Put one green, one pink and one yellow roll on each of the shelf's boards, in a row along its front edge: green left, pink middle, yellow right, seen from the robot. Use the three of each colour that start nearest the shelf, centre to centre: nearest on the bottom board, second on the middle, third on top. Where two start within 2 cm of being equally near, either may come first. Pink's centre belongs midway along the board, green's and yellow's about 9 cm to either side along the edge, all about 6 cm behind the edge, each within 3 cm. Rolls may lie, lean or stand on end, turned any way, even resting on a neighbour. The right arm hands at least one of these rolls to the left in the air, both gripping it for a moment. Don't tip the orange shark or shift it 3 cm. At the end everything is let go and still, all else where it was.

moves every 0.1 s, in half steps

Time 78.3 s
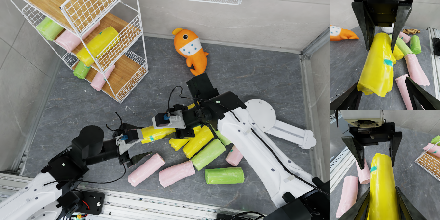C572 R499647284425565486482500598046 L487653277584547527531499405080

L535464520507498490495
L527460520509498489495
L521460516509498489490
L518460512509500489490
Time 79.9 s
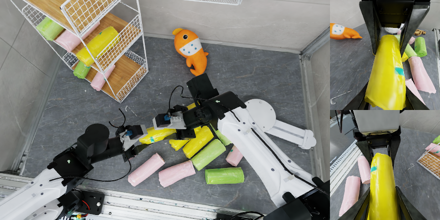C572 R499647283425564484481502598046 L489653280582548531537498407043

R498502511 L517468492507510490495
R498502511 L519468493507510490505
R498502511 L518468495507510490500
R498502511 L516468494507510490500
R498502511 L517468492507510490500
R498502511 L517470492507510490500
R498502511504502500523 L516468494507510490507
R498502511503502499523 L517468492507510490500
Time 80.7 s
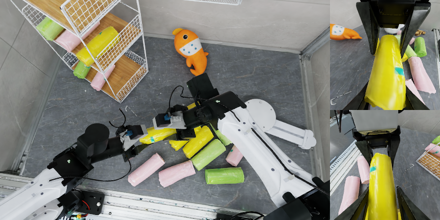C572 R499647284425564485481501598060 L490652280583547531535499406043

R518494495498498496516 L499480480503512492500
R540488476490494493500 L474504471498512499500
R564476482488496490500 L439520465493506503500
R587468494489500488500 L410544466490500508500
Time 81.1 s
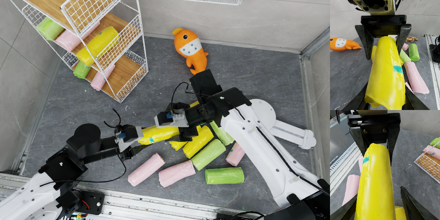C572 R500644284425564484480500598068 L490644279588538529530502405043

R607474515491518477500 L385574476484488514500
R617492518491532466500 L375598483478480519500
R621508504483548453500 L374604500475472520500
R624506492479558448500 L375598512479466517500
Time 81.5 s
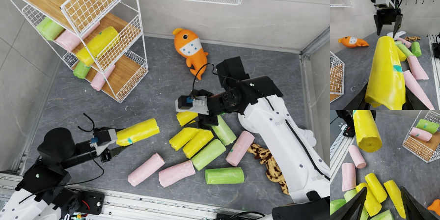C572 R520642296434575501500499600068 L472644279587533537538505408043

R624498478477564447500 L378592519480462516500
R623502468472566448500 L382588521481460514500
R621514459462568452500 L378582531482454512500
R618522455456570455500 L374576540484448511500
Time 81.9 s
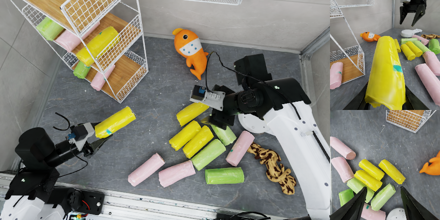C572 R536641299456588515533500595068 L453646287576532556556510418043

R610524452452570460500 L362572551483440508500
R600518453453568465500 L354568560484434506500
R588526452452568471500 L371562564484436502500
R579540451449566476500 L391554565488442500500
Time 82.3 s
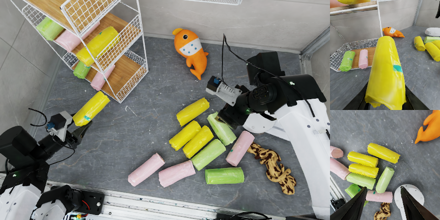C572 R551643299475596515564505577068 L435649299559532574576511436043

R564560453446560484500 L426548567488450500500
R552568460447554490500 L446546570488454497500
R532576468454542494500 L476542575488464497500
R516580475459534497500 L498540580488472497500
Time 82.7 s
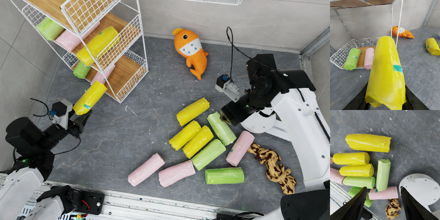C572 R559654300482598503582513556068 L434653309554532578581507441043

R503570469467518500500 L508538586489476498500
R498558463471508500500 L509538589491474499500
R497536457476502501500 L508550584490474501500
R496522455478500500500 L507560578487474501500
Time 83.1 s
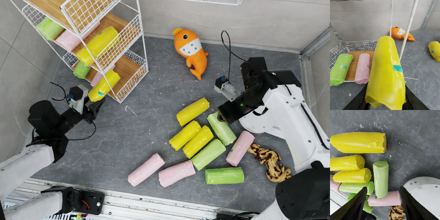C572 R559661301482598498585516549068 L443656322557532576579505438043

R499514454480498501500 L500568567486474503500
R500512452478498500500 L494570558486474503500
R499512450478498500500 L487572546485474505500
R499512450478498500500 L482576539485476505500
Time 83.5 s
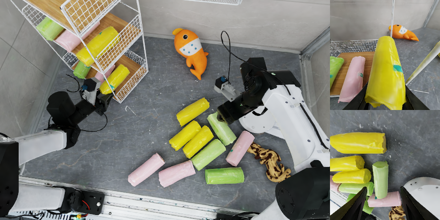C572 R559662300482598498586516549068 L450662330558532575578503438043

R500510455480498501500 L479574529484476506500
R499504464484498502500 L474576521484476506500
R499500476490498501500 L472572513483478508500
R496500483493498500500 L473572509481478507500
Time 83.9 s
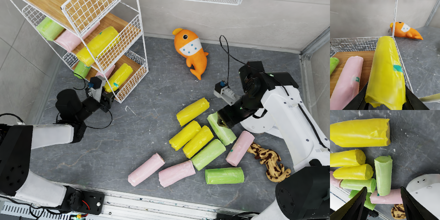C572 R559663296483598491586520548068 L452667335558532575579503438043

R498498492 L471566500480480506500
L470564495478480508500
L468558491478480508500
R498498503 L468558491478480508500
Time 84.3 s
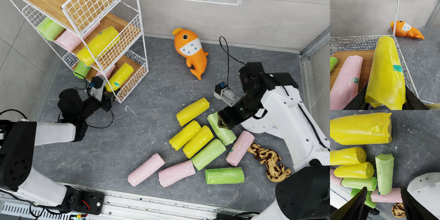C572 R559663295483598489586520548068 L452668335557532575579503439043

R500498504 L469558489478480508517
R498498503 L469556489478482508517
R498498503 L470558488478482508510
R500498504 L469562485477484506500
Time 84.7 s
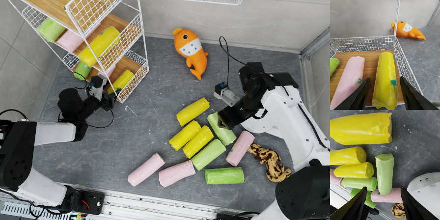C572 R559663295483598489585520548068 L452668336556532576580503440059

R500498504 L470560483477484506500
R500498504 L472556484480484506500
R498498503 L476540489485486505500
R500498504 L482522498491490503500
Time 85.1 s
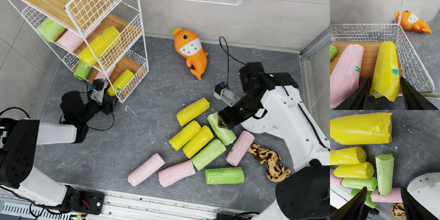C572 R559663295483598489585520548068 L449675334552540576583500444059

R500498504 L490506501496494502500
R498498503 L494498501
L499494502
L501492503
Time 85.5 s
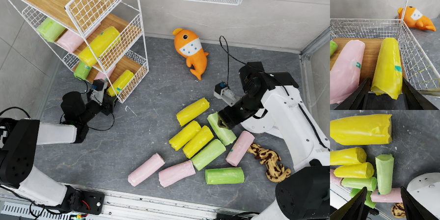C572 R559663295483598489585520548068 L448676334549542576584500445059

L501492503
L501492503
L502492501
L501492503
L501492503
L502492501
L502492501
R496522502502498501500 L501492503
R489544502 L502492501
R483564504 L502492501
R479572503497498501500 L502494501
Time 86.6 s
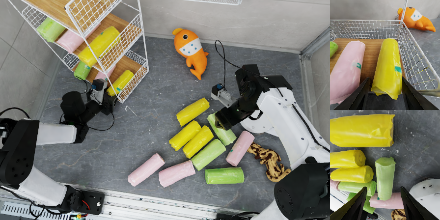C572 R558666296482598491585520549068 L448676334549542576584500445059

R481566507 L502496501
R485558509
R490546505
R492540502
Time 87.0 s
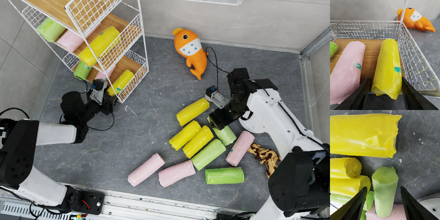C572 R555675298482598491583520551068 L449676334550542576584500445059

R495530497497502501495
R497526493496502500495
R499520490496502500490
R500516488494504498490
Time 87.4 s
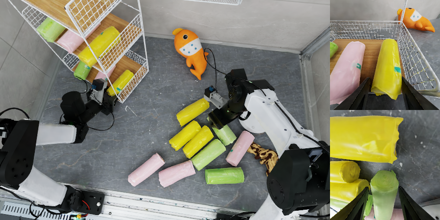C572 R554677299482598491583520552059 L449676334550542576584500445059

R501516487494504498490
R501514487494504498490
R501514487494502498490
R503512488494502498490
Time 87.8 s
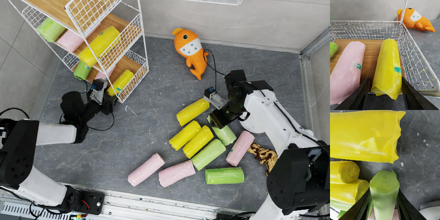C572 R554678298482598491584520551044 L449676334550542576584500445059

R498488492496502500490
R494464494498500499490
R481430500498500499490
R470398507500500500490
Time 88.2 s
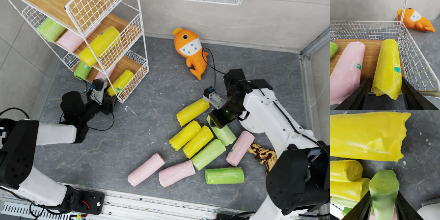C572 R552674298482598489584521550040 L449675334550542576584500445059

R465392510500500500495
R466404502498502499495
R480440487493502500495
R493470481491502499505
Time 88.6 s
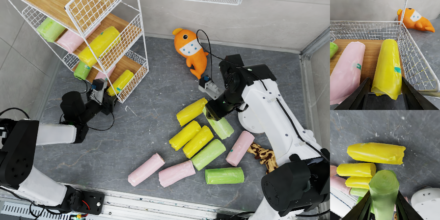C572 R546661301482598492584519551040 L449675334550542576584500445059

R502486482491502499500
R504490491
R503488495
R503486499
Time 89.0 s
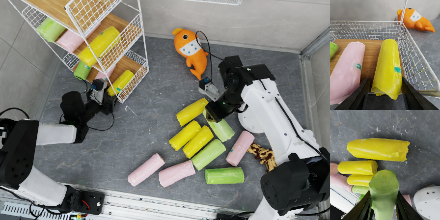C572 R546662299483598489584521550040 L449675334550542576584500445059

R502486501
R502488501
R502494501
R503496499
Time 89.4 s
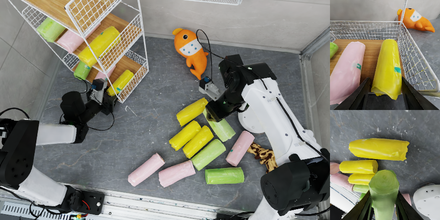C572 R546661299483598489584521550040 L449675334550542576584500445059

R502496501
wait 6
R499498502502500501490 L495498485497504501500
L490496467493506500500
L480486449493506500500
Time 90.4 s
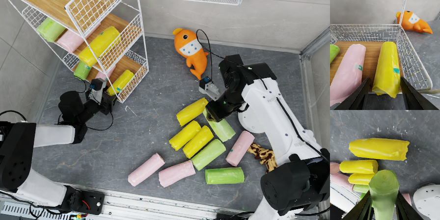C572 R546660299483598488584521550040 L448672333551540576583500444059

L472488432490506501500
L467494426487502501500
L463498428487500501500
L482504431487498501500
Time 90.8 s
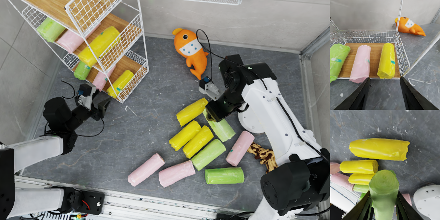C572 R546660299482598488584521550040 L442665325550538577584501445059

L502510435487498501500
R499496502503514499490 L537516431487502501500
R496494502504528498490 L560516429486502500500
R494490494504542498490 L584514426487504501521
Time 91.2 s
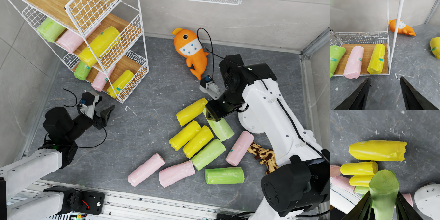C572 R546660300482598491587520544040 L450662315554538575581502441064

R494488487503552499490 L590510427487502501521
R491486477501562498490 L592510431489502502511
R487484472501568498490 L589512436489500502500
R484484466500576496490 L583514437489500502500
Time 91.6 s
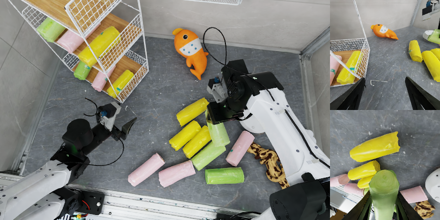C572 R545658295481598496597519517040 L471658303563536569573501432080

R486484462500580496490 L582514436491500503500
R490484460499582494490 L579508432493500503500
R494486461498582492490 L579500432496498502500
R496488459497582491490 L574488429498498499500
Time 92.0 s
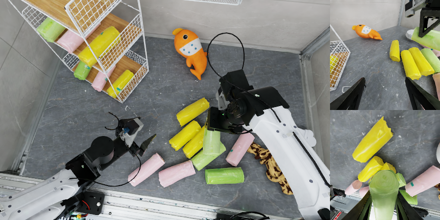C572 R543654287482598502596518480040 L489657288570536561565500424080

R497490457497582491490 L573478428502498497500
R498490456496584488490 L561476420503496495500
R500490455496584488490 L551476414504496493500
R502492453494582487490 L541478410504496493500
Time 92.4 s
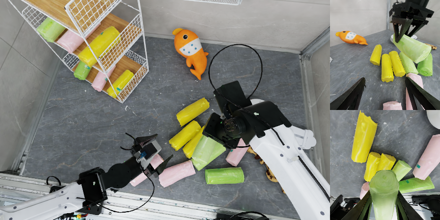C572 R540651279486599505583515446040 L503652270577531555558500418080

R506494447493580486490 L534476410505496492500
R510500444489572484490 L529478421504498493500
R512504441487564480490 L526480431504500493500
R511506445484550480490 L520488446502500497500
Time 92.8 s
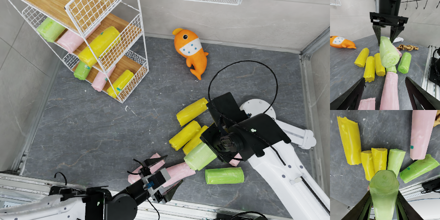C572 R539649271491600504562509422040 L510648253583526549551499414080

R511510450486540481490 L518498454503502499500
R512510463489526484490 L511506476
R510508473493516486490 L503508495
R513508484496508488490 L500506507501494503500
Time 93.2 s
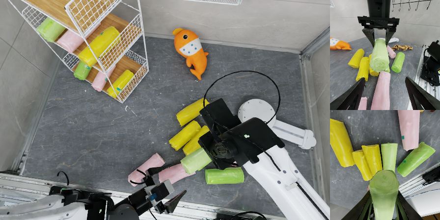C572 R537649267494600500552503415040 L511648248585526546548499412080

R514508490498504489490 L499504509501494503500
R514508493500502488490 L499506509501494503500
R514508493500502488490 L499506509501494503500
R514508493500500488490 L497508508501494503500
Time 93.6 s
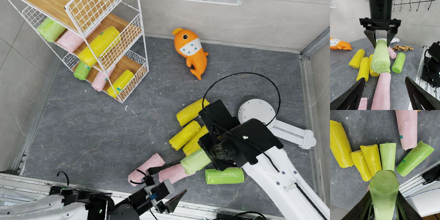C572 R538649266496600500551502414040 L512647248584525547549499413080

R513506494499500490490 L498508506
R511504498499500494490 L498506503
R506502499
hold
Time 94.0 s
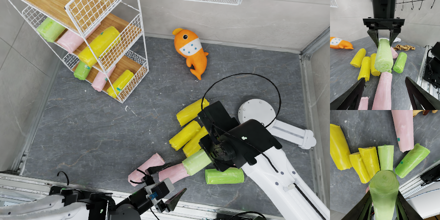C572 R539650265499600500551501414040 L511648249583526549551500414080

hold
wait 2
L518498502501506498500
L533494505500512496500
L549496520500512496500
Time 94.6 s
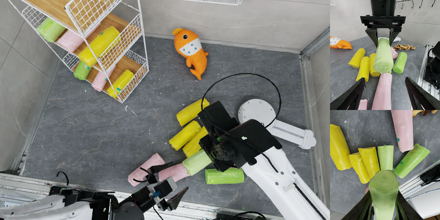C572 R539650265499600500551501414040 L513649249583527548550500413080

L557496530500510496500
L559496531502508497500
L554496528502506497500
L544494524502506497500
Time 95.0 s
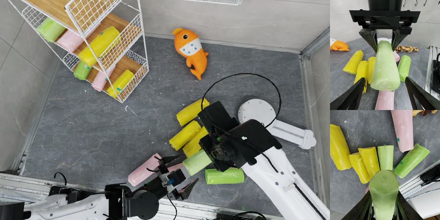C572 R539650265499600500551501414040 L521651255583528548550499413080

L536494521502504497500
L524494515504504498495
L515494507504502498495
L508494503503502499490
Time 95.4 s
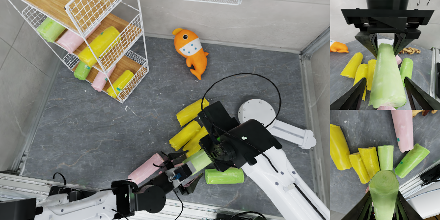C572 R539650265499600500551501414040 L525651259583527548550500414074

L504494500501502498490
L504496500501504498490
L503500499503504499490
L502500501503504499490
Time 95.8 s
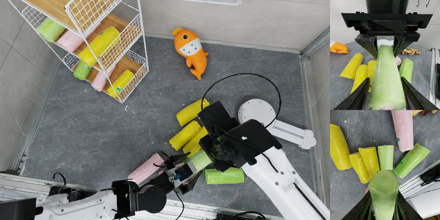C572 R539650265499600500551501414040 L526650259583527548550500413058

L502500501503502499490
L500500500500502500490
L498500499500502500490
L498500499500500500490
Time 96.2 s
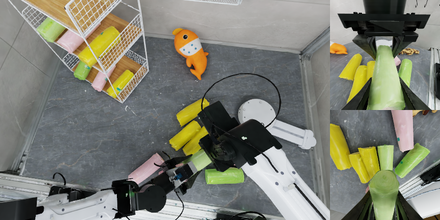C572 R539650265499600500551501414040 L526650258584526547549500413046

L497500501500500500490
L496502502500500500490
L497500501500500500490
L497500501500500500490
